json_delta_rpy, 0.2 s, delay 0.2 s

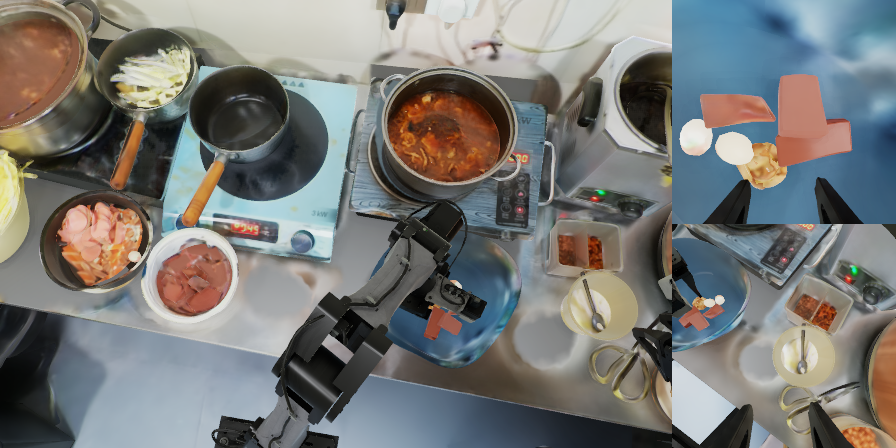R 267 -286 254, 47 32 -83, 55 -83 0, 44. L 295 7 36, -17 -29 -94, -94 34 7, 48. Camera 89 139 1018, 32 5 -95, 17 -99 0

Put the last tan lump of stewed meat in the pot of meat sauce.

{"right": {"grip": 0.48}, "left": {"grip": 0.45}}
